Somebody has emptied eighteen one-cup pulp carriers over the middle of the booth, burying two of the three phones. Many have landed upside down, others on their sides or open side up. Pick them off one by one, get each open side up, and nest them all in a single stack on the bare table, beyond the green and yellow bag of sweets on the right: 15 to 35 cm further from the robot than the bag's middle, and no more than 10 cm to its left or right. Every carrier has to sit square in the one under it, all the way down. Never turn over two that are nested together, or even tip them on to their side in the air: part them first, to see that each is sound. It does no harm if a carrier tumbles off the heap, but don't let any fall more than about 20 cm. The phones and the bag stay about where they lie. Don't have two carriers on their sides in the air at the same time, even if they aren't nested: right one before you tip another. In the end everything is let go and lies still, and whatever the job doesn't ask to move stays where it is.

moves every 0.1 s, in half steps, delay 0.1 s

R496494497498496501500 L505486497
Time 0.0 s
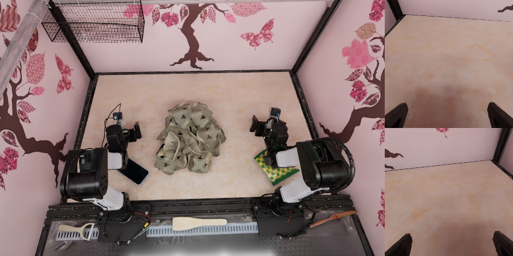C561 R583707380504531595600504494093 L424714374491545589599498511093

R494486496495494503500 L510470493
R487470491492488506500 L518442486500502500500
R481454489489482510500 L527418482500502500500
R478456493489480510500 L525426483497502499500
R466452486481476512500 L528432481488508495500
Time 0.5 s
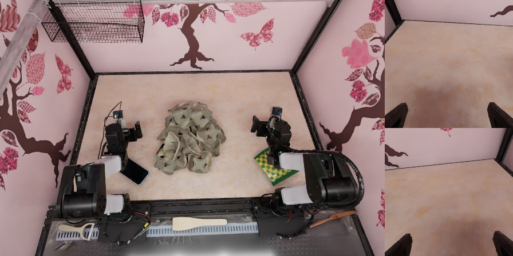C561 R582703378499534594600506499093 L428706372493544589600498508093

R453456474473472514500 L531440473478514491500
R440440461468466516500 L542434463469522487500
R429434453465464520500 L554424457467530483500
R417436439457462522500 L565426447460534480500
R409442427450462521500 L572432439455538478500
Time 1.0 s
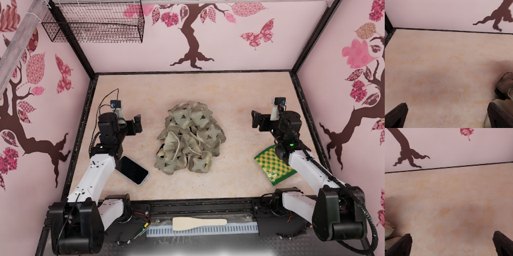C561 R575687375481542589598514514093 L434687369505551586600493499093

R401438416448462522500 L578432429452540477500
R401434411447464523500 L583426424451542475500
R403432406446466521500 L585424421451542475500
R404428405446468521500 L584426419451542474500
R410430407445470519500 L580432419450540472500
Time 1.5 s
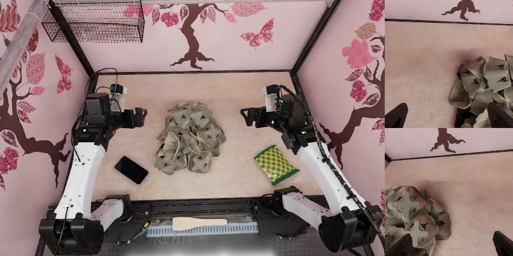C561 R556668364456556570590530532093 L447666361530564571595477481093

R415436409442470518500 L577430418450538472500
R436454423449478515500 L562446428457532477500
R453468434456482511500 L550462436465526480500
R475492450467490506500 L532490448473518487500
R486498464478494505500 L523500461482512491500
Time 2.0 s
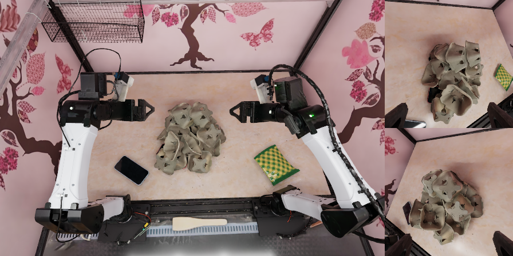C561 R542655353442566547581546536093 L457653353549572550587460471093

R492500475487496505500 L516500474488508495500
R494496483493496504500 L512496485494506496500
R491492487496496505500 L510494488495506496500
R492490488496496505500 L510492493498506496500
R493490490 L508494494500504496500
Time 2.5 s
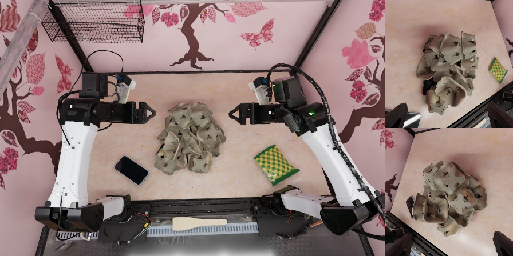C561 R541656350441569542581548533093 L459653350552574544586457472093

R495490496 L504496495
R496496497 L503498496
hold
hold
hold
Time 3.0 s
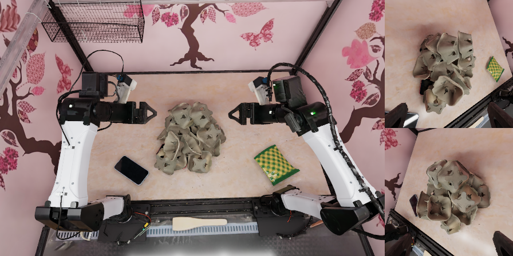C561 R541655349440569540580550534093 L460653349554573543584455471093

hold
hold
R514500502499500503460 L508504503501500506500
R525502501496500506460 L518508504504502512500
R553504498492498515460 L536516509507502523500
R573508494488496520474 L543522518511498530500
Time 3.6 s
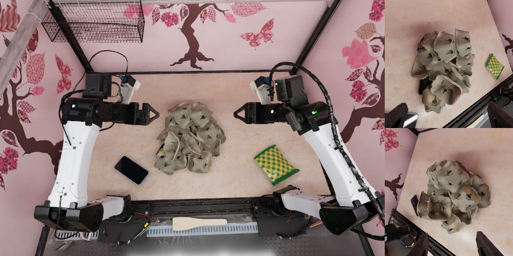C561 R543655350438568540579553532049 L463653348554574541584457467093

R562510486489492519484 L531522522513494529500
R555512476487486522500 L530528532513488534500
R555514472486482525500 L535534538516486541500
R545512477487484522500 L528530537513486534500
R528508477491484518500 L533532544516486537500
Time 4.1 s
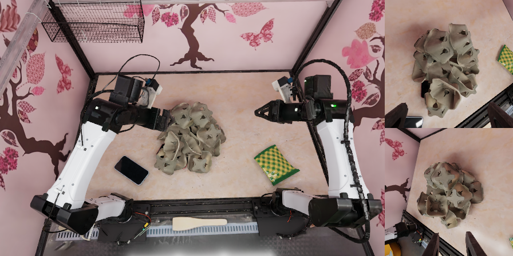C561 R560656352432563538573564524029 L476657347543580541587475457093

R508502471495482516500 L534528550521484541500
R503498476497488513500 L556528548524488546500
R502500481498492510500 L565526548527490549500
R495500485497492508500 L559520553530486550500
R495500487496494506500 L554518553532486549500
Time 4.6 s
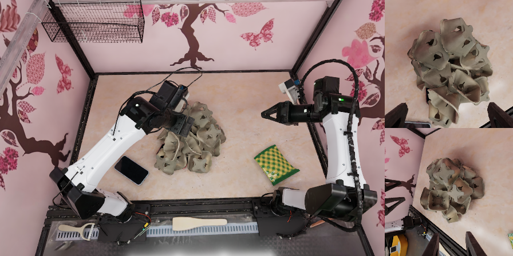C561 R563656350426559533567569527029 L490665350523586546588502452093

R496500488496496506500 L553516551532486549500
R497500490498498505500 L550520544531488552500
R498500492 L522512534524486539500
R499502494 L518512531523488540500
R499504494 L516510528522488538500
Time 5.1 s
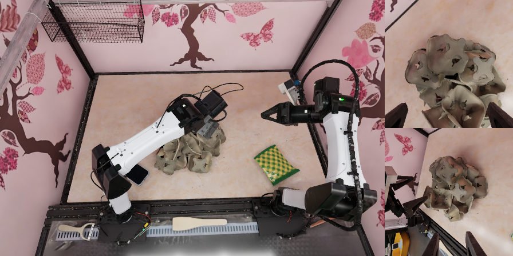C561 R562656349425558531565570528029 L506671355503583556582530451093

R498504496 L520506530523488536500
R498504496 L520516521518490536500
R498504496 L509516518517490534500
R499504498 L506508520518490531500
L500506518516492528500
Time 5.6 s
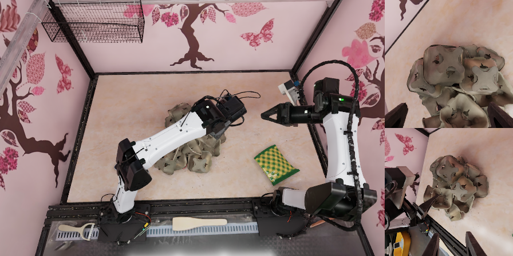C561 R562656348424557531565571528029 L514674358491578562575546453093

L497504517515492526500
L492502515514492522500
L491504513514492520500
L493506513513492520500
L496508513513492520500
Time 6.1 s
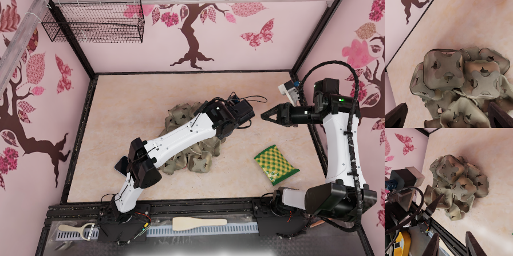C561 R562656348424557531565571528029 L517675359485575564571554455093

L498510514513492520500
L492510511512492519500
L485504510512492514500
L483498511511492512500
L483498511512492510500
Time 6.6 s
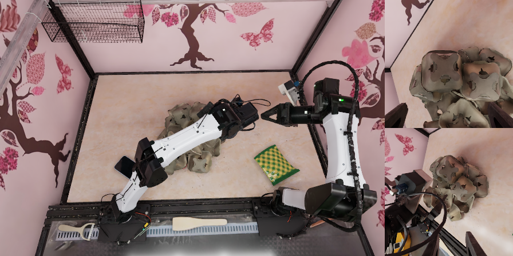C561 R562656348424557531565571528029 L519676359482574565569557455093

L483498511512492510500
L485498510512492510500
L487500509510494511500
L489502505507496510500
L493506504504498507500
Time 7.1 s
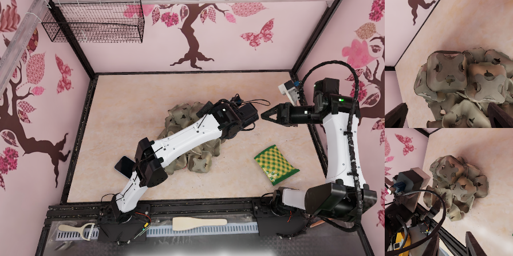C561 R562656348424557531565571528029 L517675360479570568568560459093

L496506502
L498504501
hold
hold
hold
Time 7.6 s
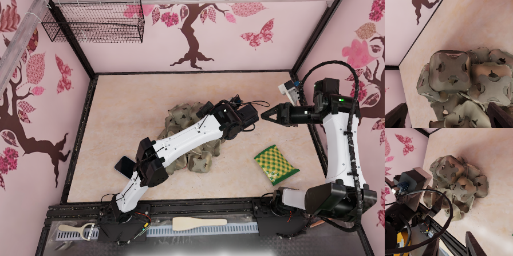C561 R562656348424557531565571528029 L517676361476569569567563461093

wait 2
L497508508
L497516517
L494534537
L492540551499500494500
L492532551501500493500
L499522546501502488500
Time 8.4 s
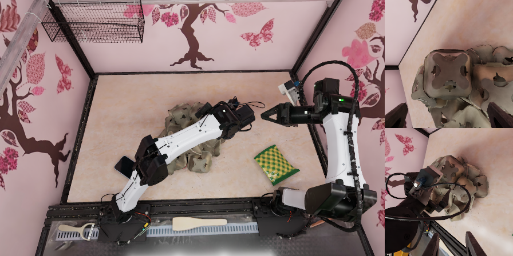C561 R562656348424557531565571528029 L514683365473569567565565460093

L507514537503504487500
L509514531501506488500
L508510529501504488500
L506504526501504488500
L506504521501504488500
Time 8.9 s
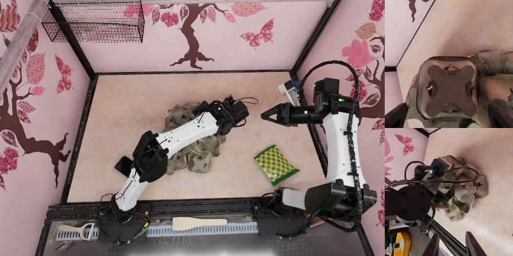C561 R562656348424557531565571528029 L513688371473569568565565461093

L507506519499504489500
L506504517499504489500
L508498516501502488500
L506500512500502491500
L506500512500502491500
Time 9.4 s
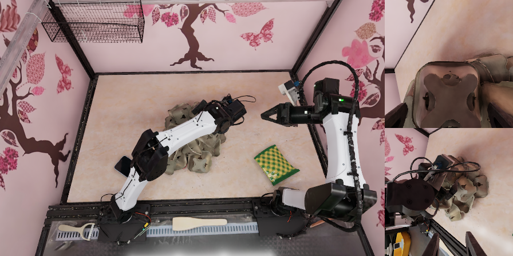C561 R562656348424557531565571528029 L512691374474569568566564461093

L505500511500504491495
L505500509498502492495
L505496506498502492494
L508490507500502491494
L507490505500502491494
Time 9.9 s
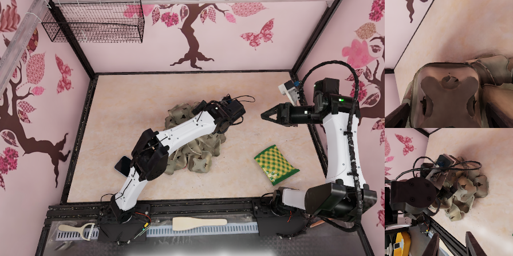C561 R562656348424557531565571528029 L512692374474569568566564460086

L507490505499502489494
L507490505500502491494
L506490504501502493494
L504488503502502495494
L503488501503502496494
